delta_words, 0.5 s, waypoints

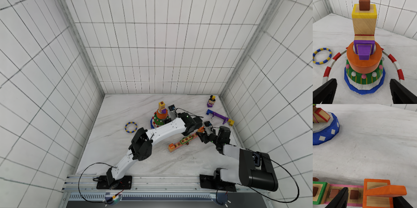R 324 825 442, -45 51 73, 86 2 51, 56. L 80 680 461, -42 49 77, 88 1 47, 72. Camera 893, 0 76 65, 100 0 0

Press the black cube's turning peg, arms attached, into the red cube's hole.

R right 3 up 2 away 11 tipaway 1 cw 2 close 1 L right 0 open 1
